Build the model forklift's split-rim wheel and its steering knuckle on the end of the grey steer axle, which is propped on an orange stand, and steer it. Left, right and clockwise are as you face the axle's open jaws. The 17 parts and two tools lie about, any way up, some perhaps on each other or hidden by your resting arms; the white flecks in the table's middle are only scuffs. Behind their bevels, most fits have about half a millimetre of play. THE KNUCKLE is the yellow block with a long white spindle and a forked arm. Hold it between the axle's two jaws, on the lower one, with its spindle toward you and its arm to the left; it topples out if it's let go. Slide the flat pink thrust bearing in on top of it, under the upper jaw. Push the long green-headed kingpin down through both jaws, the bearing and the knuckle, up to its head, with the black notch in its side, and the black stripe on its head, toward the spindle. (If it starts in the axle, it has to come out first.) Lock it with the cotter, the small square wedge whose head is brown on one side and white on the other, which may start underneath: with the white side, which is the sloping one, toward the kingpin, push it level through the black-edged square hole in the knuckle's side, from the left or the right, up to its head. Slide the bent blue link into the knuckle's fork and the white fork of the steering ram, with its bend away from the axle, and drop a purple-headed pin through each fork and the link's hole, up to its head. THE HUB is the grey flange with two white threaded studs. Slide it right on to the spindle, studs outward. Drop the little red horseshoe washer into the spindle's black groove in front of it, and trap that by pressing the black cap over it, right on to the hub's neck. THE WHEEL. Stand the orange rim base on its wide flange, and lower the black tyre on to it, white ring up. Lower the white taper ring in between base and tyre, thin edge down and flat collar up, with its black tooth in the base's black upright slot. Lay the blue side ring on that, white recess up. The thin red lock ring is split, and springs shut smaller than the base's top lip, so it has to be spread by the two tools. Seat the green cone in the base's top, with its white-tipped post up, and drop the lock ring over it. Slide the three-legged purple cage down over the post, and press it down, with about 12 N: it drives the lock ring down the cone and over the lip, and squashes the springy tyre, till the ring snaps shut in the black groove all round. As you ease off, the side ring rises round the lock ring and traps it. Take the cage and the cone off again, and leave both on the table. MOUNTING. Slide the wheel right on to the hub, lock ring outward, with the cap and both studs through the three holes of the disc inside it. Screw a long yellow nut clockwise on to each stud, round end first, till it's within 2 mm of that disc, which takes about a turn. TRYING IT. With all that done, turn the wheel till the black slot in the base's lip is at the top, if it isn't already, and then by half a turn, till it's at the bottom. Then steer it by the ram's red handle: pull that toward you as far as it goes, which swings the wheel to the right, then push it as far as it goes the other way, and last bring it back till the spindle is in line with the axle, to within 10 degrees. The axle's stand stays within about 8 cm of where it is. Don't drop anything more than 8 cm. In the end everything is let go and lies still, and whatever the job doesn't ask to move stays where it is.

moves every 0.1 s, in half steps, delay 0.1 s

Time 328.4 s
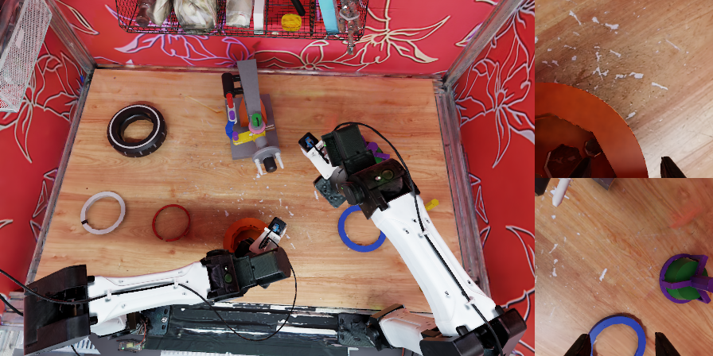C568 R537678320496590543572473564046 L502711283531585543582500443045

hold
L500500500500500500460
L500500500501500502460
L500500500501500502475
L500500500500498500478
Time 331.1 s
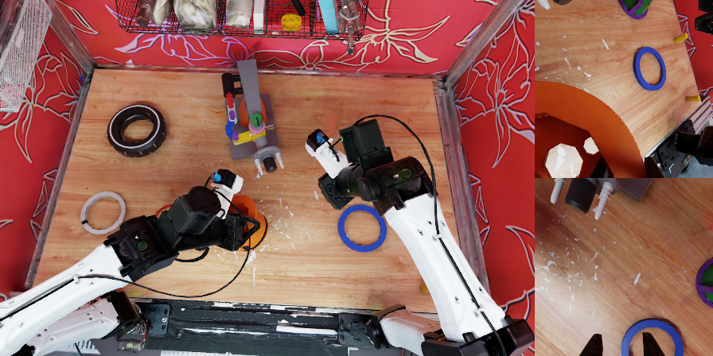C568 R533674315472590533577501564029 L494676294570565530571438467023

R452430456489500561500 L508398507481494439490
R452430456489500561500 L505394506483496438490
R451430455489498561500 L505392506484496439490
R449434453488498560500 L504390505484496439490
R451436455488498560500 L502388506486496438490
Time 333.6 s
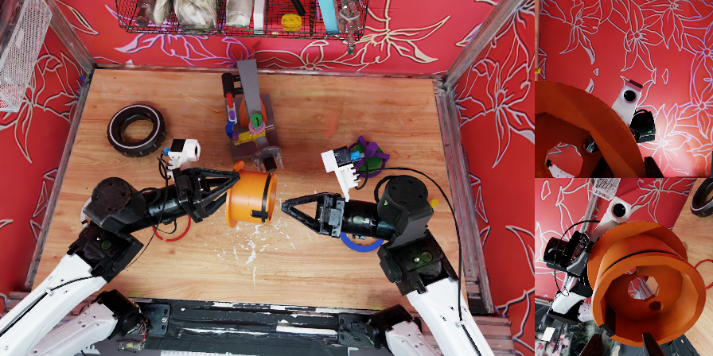C568 R508644293403512520519590540029 L489637303594497534494400507023

R498474487510496507500
R496476485509496506500
R498478487509496506500
R498482487508498504500
R500486490507498502500
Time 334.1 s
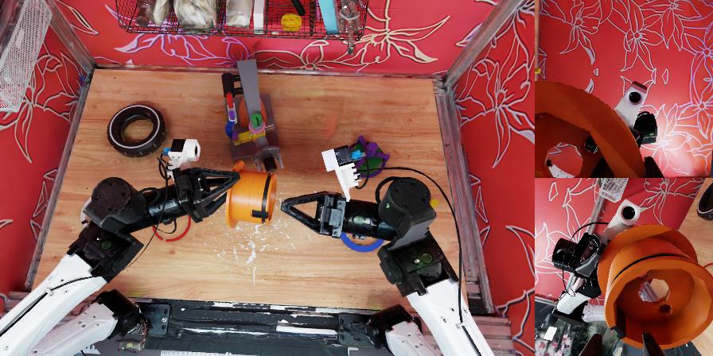C568 R507641292402509519517589542029 L489637303594497534494400507023

R499494496
hold
hold
hold
hold
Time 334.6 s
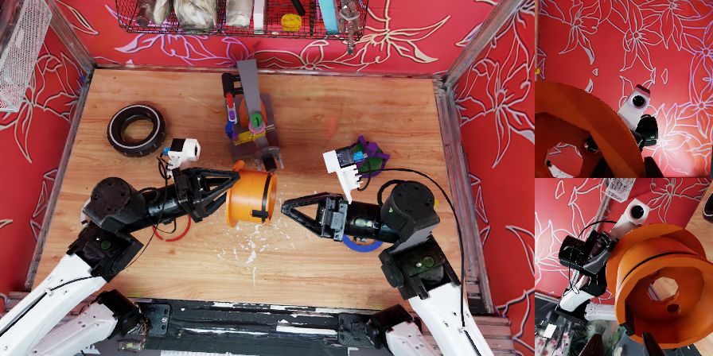C568 R507640291402508519516588544029 L489636303594497534494400507023

hold
hold
hold
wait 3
R485498504502498499500
R473494508502496499500
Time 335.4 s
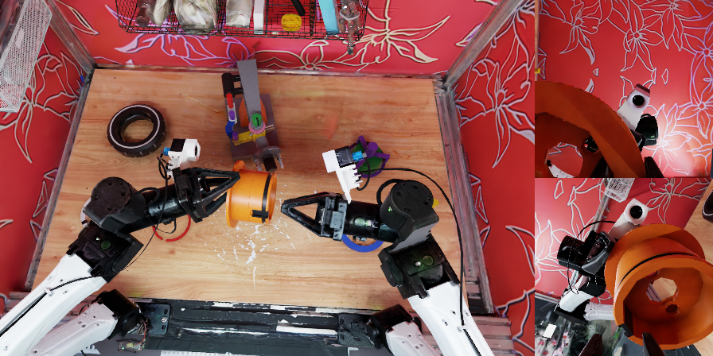C568 R507640291402508518516589544029 L489637303594497534494400507023

R467492510
R472484513506500501500
R478478511507502502500
R481476512508502504500
R483476511508502504500
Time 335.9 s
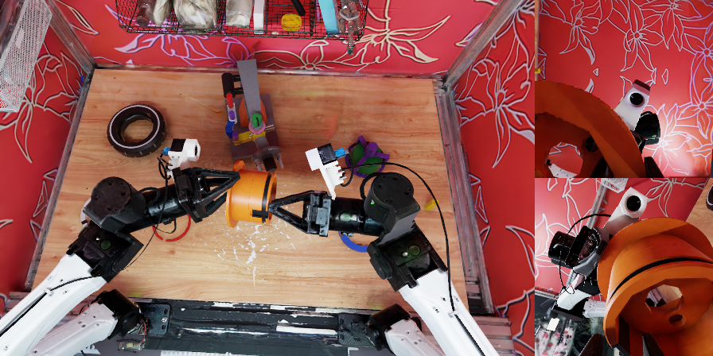C568 R501642292402511514515589542029 L489637303594497534494400508023

R483480511508504504500
R483480511507504502500
R483480511505504504500
R488480511505504504500
R494480509505506504500
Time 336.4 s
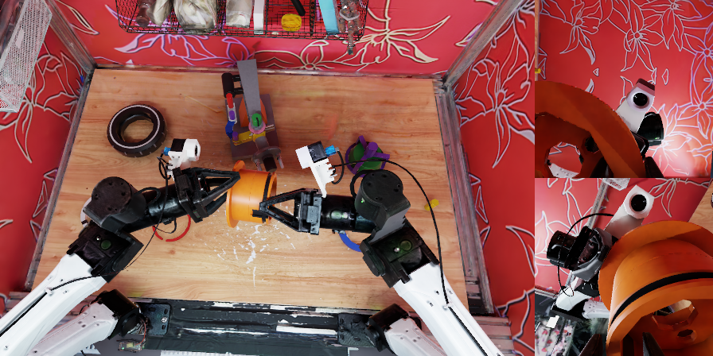C568 R498642292401511512515589543029 L489637303594497534494400508023

R498480507505506504500
R499480506505504504500
R501480504505504504500
R501480504505504504500
R501482504505504504500
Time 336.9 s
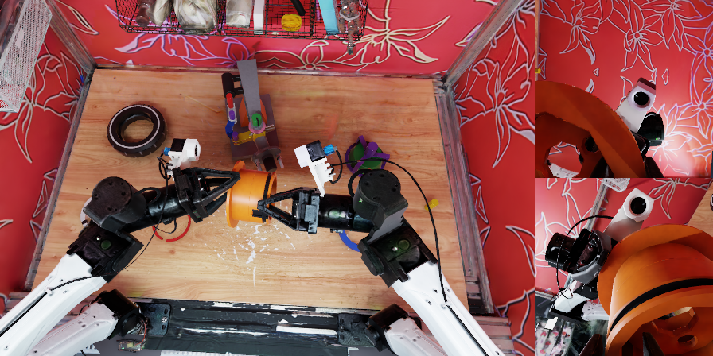C568 R497641293401510513515588544029 L489637303594497534494400508023

R500488503
R500494500
R499496498
hold
R500498497498498501471
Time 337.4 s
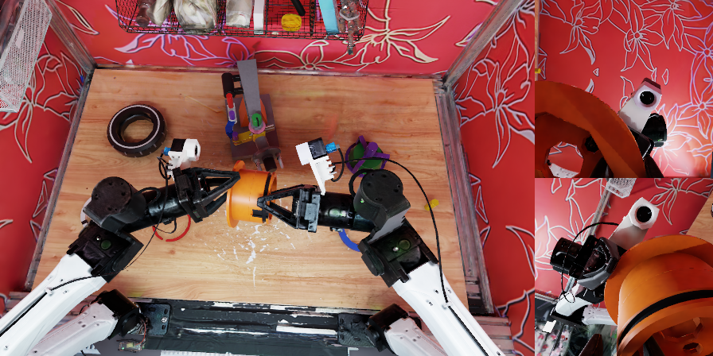C568 R497640293402509515515588545029 L489637303594497534494400508023

R502498499500498500471
R502498499500498500488
R502500499502498499492 L500504500
R500500497502498499492 L498504501
R500500497502498499492 L500504500
L500504500
L500506500
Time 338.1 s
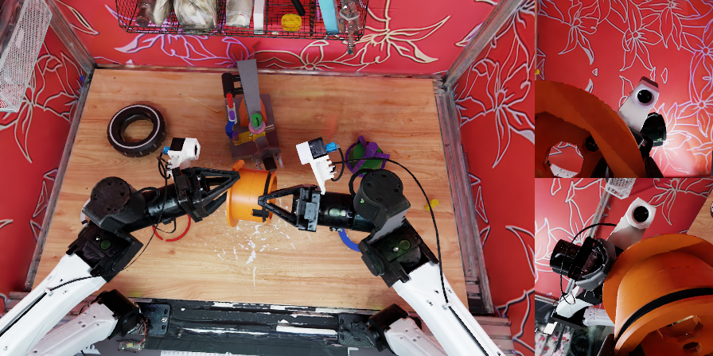C568 R497639294402509516515588544010 L489636303594497534494400506022

L500504500
L500504500
L500506500
L500506500
L500504500
L500504500
L500504500
L500504500
L498504501
L498504501
L500504500
L500504500500500500517
L500504500500500500517
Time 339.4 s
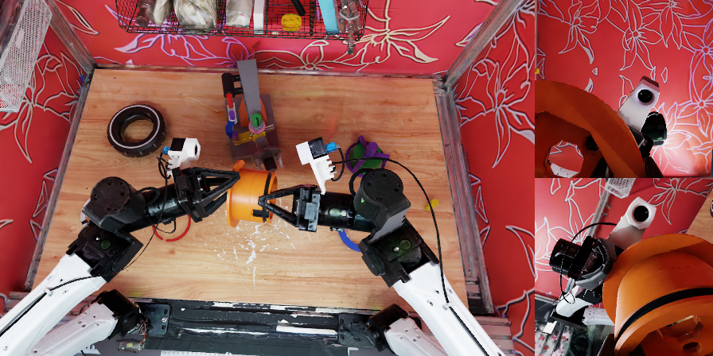C568 R497639294402509515515588545010 L489636303594497534494400506023

L500504500500500500515
R502500506
R502500509494506502492
R502500509494506502492
R502500509494506502492
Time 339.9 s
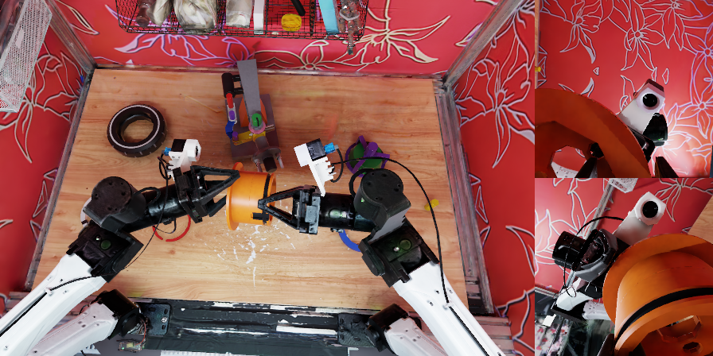C568 R497639292401509512514587547010 L489637303594498534495401508038

R500500507496506501492 L500496500
R500500507 L500494500
R501502504 L500494500
L500494500
L500496500
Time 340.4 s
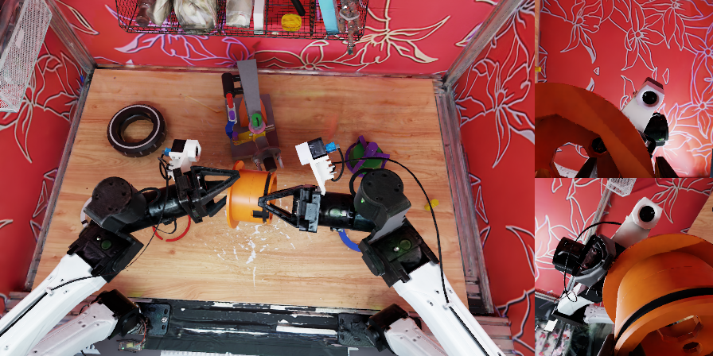C568 R497639293401509515515588545010 L489637303594498534494400508038

hold
hold
hold
hold
hold
hold
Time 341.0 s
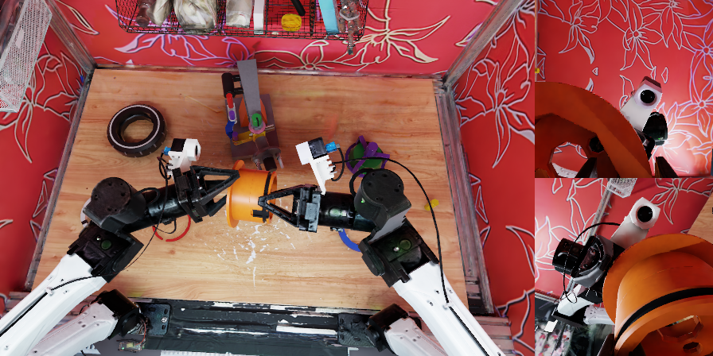C568 R497639293401509515515588545010 L489636303594497534494400506038

hold
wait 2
L478502494
L456502485
L439502479
L436500468
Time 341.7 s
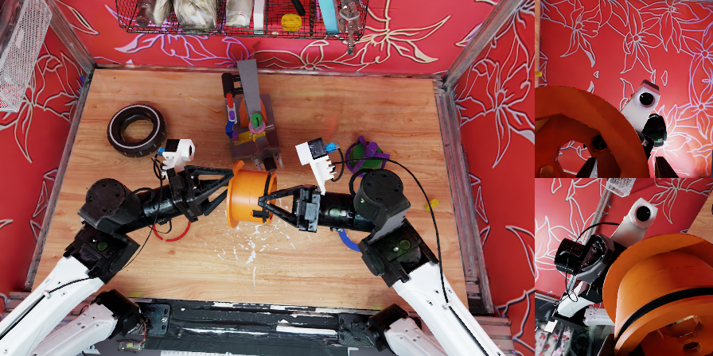C568 R497640293402509515515588545010 L485637303593496536494400506038

R494522499498502487492 L436516476501506517500
R487546500491506472492 L435536487500506533500
R483564501485508461492 L443550498501508547500
R482570503483510455492 L450548497504510552500
R485580506483512451492 L458548494506514554500
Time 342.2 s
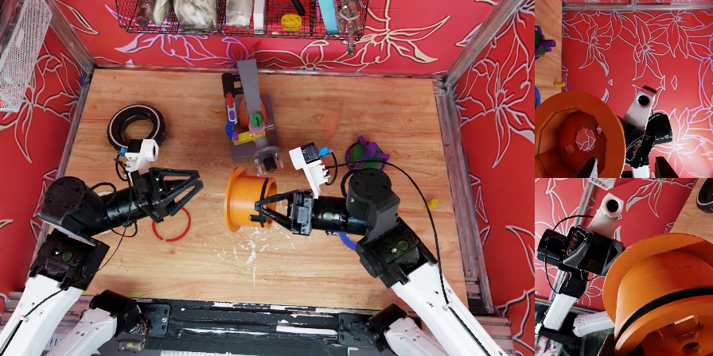C568 R495645293403520516525587542010 L470639304591506541507400500038

R488588507480512447492 L460556497506512554500
R489590506479512446492 L460562497504512555500
R492588506479514446492 L462562496504510555500
R492586503482514446492 L462558499507508555500
R494584502482514446492 L459552499510506556500
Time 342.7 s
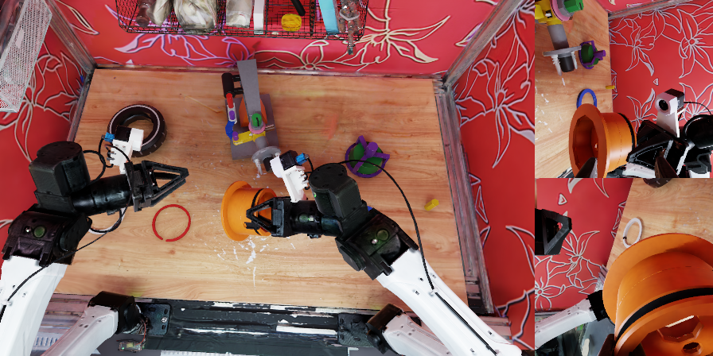C568 R492660293415549518552580530010 L463646308586533539538408494038

R495582504482514446492 L455548504510504556500
R495582504482514446492 L452550509510502556500
R497582502482514446492 L453550511508502557500
R499582498480514447492 L454548509510502556500
R502580499479516446492 L454542512510502556500
